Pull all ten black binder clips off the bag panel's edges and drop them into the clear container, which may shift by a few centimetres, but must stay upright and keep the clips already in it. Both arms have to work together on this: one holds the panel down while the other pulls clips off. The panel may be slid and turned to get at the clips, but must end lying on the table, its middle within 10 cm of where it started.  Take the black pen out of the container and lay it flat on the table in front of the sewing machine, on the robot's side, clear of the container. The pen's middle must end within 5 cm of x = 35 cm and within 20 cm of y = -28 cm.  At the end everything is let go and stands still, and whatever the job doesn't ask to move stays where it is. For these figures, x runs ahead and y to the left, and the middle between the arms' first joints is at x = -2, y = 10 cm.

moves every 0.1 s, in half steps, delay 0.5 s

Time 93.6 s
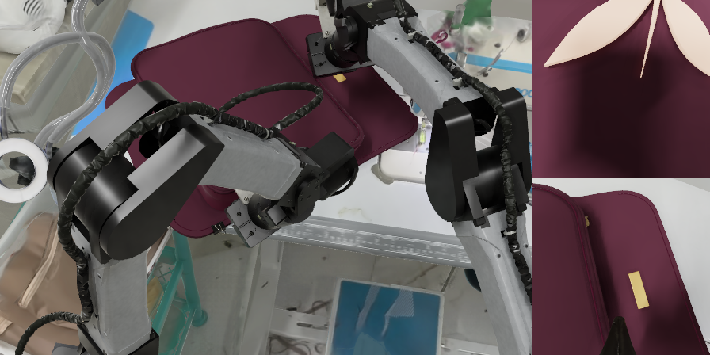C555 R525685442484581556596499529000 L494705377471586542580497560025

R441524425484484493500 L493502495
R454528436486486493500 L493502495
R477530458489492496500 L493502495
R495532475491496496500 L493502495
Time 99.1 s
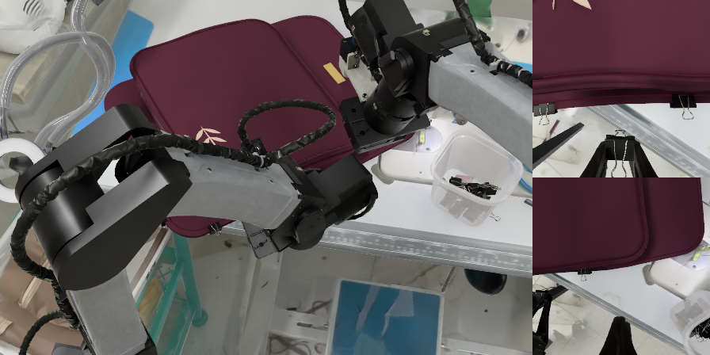C555 R540673384487594531594501534005 L505697373491581558595490530025

R558464416536516507506 L664414521507592503500
R551470422531516504508 L659434509504590511500
R548476427529518502505 L653444498502588518500
R539474445527516501508 L647454491503584522500
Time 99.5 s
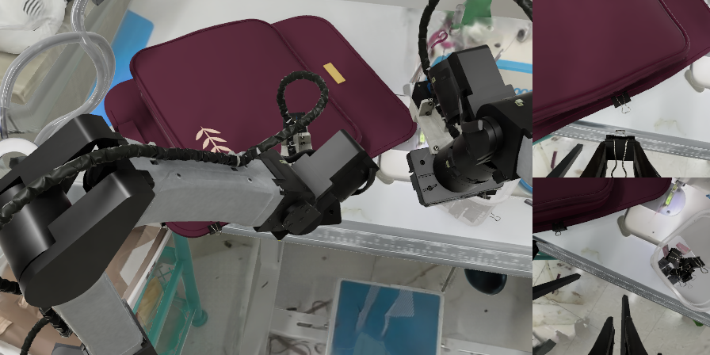C555 R556672363488592537597502525014 L519687378516578560599488490025

R533476454524514499506 L641462489503582522500
R519468484522510499500 L624478488503576522500
R509466506520508500500 L610490489503572522500
R503460522523504501500 L594506488500564520500
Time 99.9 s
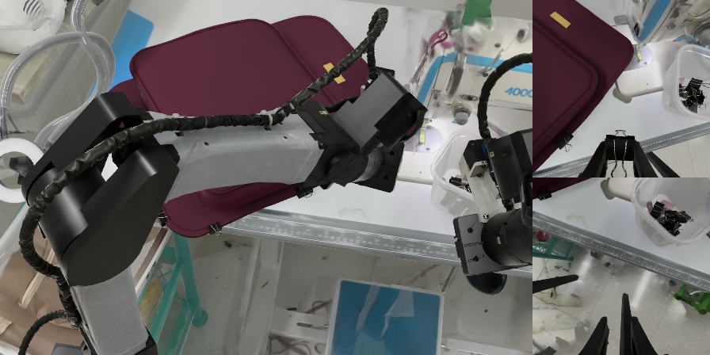C555 R566674344490589544598502518024 L544675383536577553587493452025

R498458529525504503500 L581516487498558519500
R496456531526502505500 L559534488495550515500
R496454531526502505500 L543544489494544509500
R496456531524502505500 L521556492489534506500
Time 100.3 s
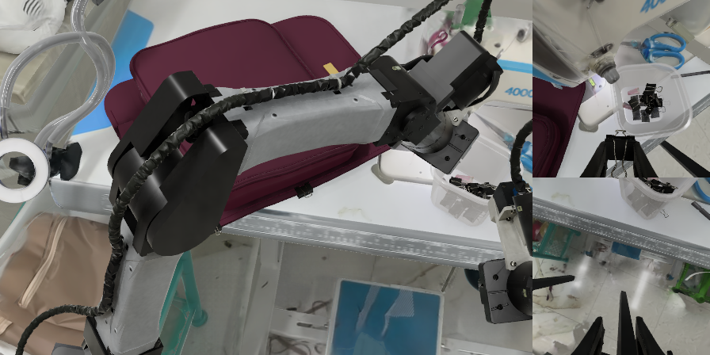C555 R570676335494589545599500513030 L565670385543580541566503425025

R496462529521500504500 L511556496488528501500
R497470523515500503500 L512532499491520494500
R497482515511500502500 L511510504494512491500
R499490506 L515500501498510488500
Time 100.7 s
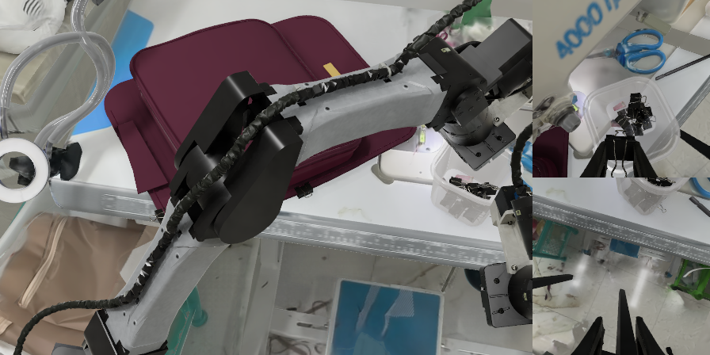C555 R570676335495588546599499513030 L575675385542585531546509412025

L518498500498508488500
L518498498498508488500
L518494500498506488500
L515496501498504490500
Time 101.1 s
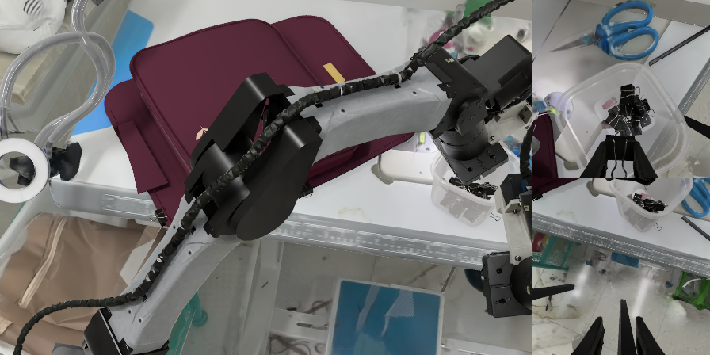C555 R570671338493584554599500512030 L574683384540588523538507408024

L509496502499502494500
L505498503
hold
hold
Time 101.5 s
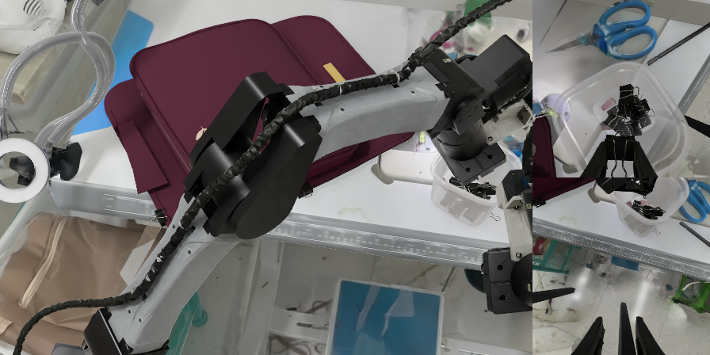C555 R570671338493583555599500512030 L575683384543588522536505407024

hold
hold
L503518504
L505536505
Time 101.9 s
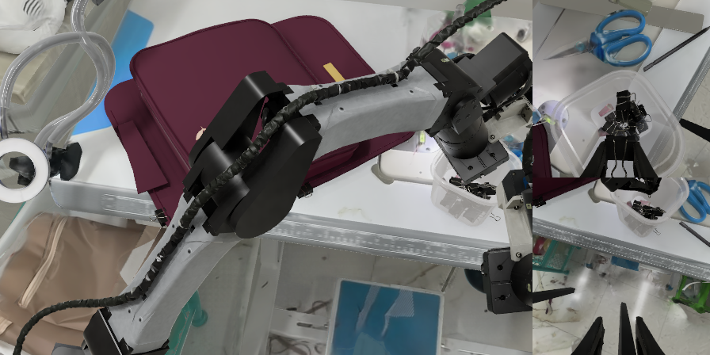C555 R570671338493583555599500512030 L577683384546587521535504406024

L507548505
L507556505
L507542505500500502515
L507524505502500500515
L502502502502500500511
L498492500
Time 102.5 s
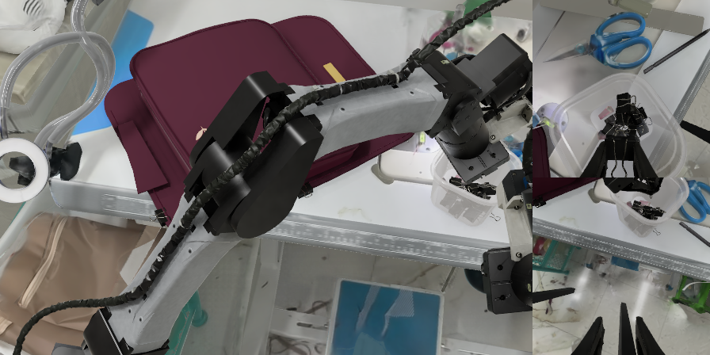C555 R570671338493583555599500512030 L577685384546586521535504406024

L493468495
L487446495
L475414487506496501500
L468378482513492501500
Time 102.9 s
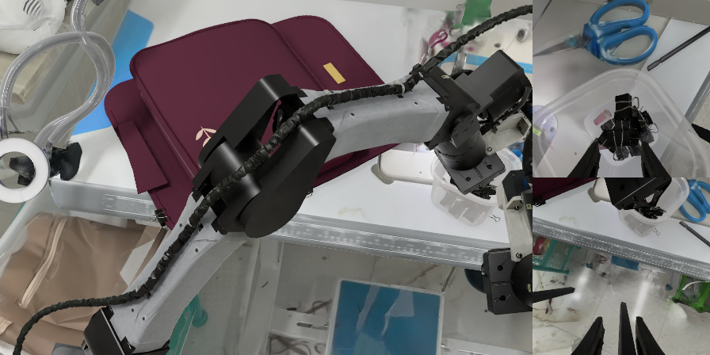C555 R570671338493584555599500512030 L578690385545587520535504406039

L440366486518488498495
L415368493522484497495
R482510514498496500500 L378402505518478500490
R465520528498492500500 L363436519515474503490
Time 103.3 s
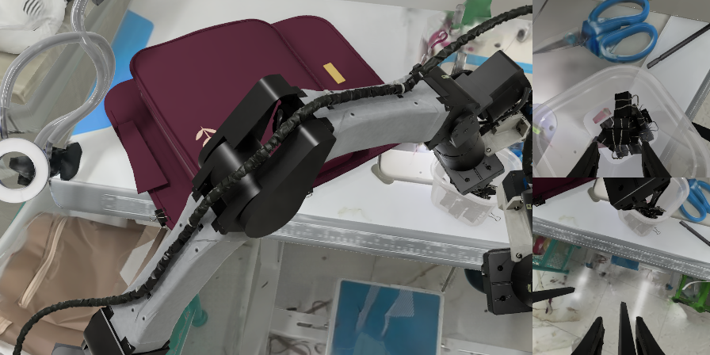C555 R570671338493584554599500512030 L577690384543588519535503406039

R439534552498488500505 L344466547509468504490
R425546569500488500505 L340478566509466502490
R409558584500488502507 L340486577504466499490
R401562592502490502500 L343490580502466500490
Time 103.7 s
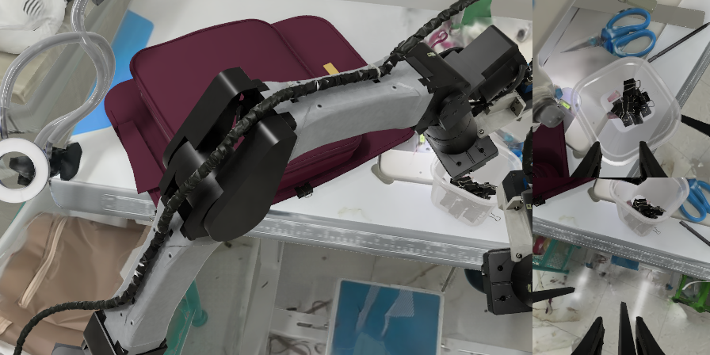C555 R570671338493584554599500512030 L566673382543586528538510408032

R392562600505488505506 L353496586498468498492
R385556606509486506500 L359506587493472497494
R381542613514484509506 L371514585489474496495
R375534616515484511500 L380524580485476497495
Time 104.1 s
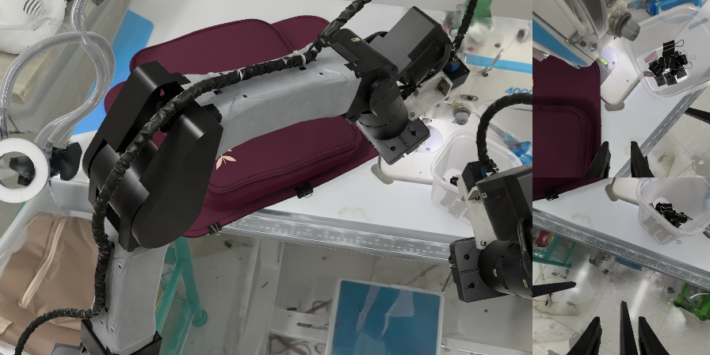C555 R559677346490587549597499523036 L540673391534588535554512417016

R383534606513482512500 L399536574481480498500
R391538593510482508500 L413540573481484496500
R409534572508482507500 L435534559483488495500
R420530558504484507500 L448530546485490495505
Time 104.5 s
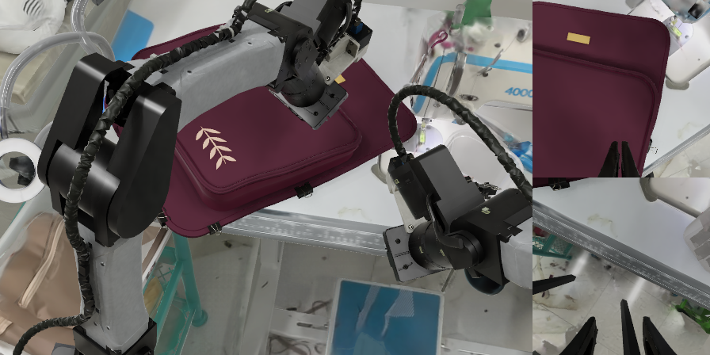C555 R543691359488590543595497532044 L513675408526588539571510430001

R449520531501488506500 L476528521489496496500
R470514514501492504500 L496530503493500497500
R485512499500494502500 L507528492
R489512496498494502500 L508532490
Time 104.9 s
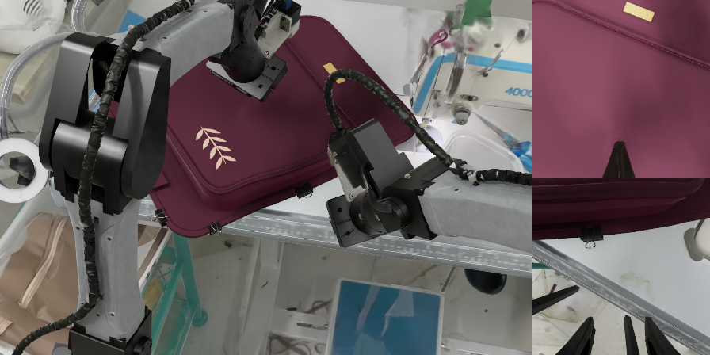C555 R527697374483588545592498539046 L496683422522591534580504440000

R489512494 L507534486
R491514494 L506536482
R493514495 L505530483494502501500
R497512495 L505528483494502501500
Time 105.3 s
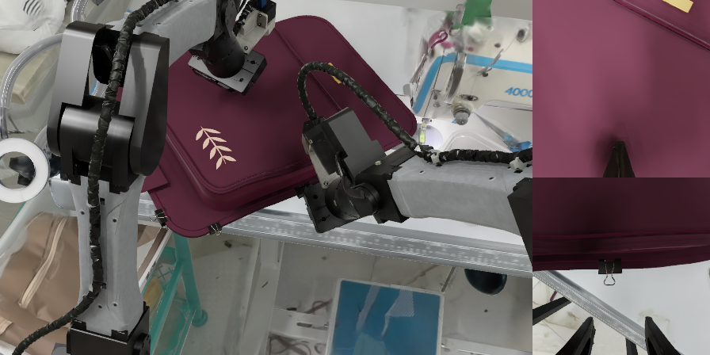C555 R522698379480587546591499541046 L492687425522592532582501443000

R499510494 L505524483492502502500
R501506496 L504524481492502502500
R503506495 L502524481492502502500
R505506495 L502524481492502502500
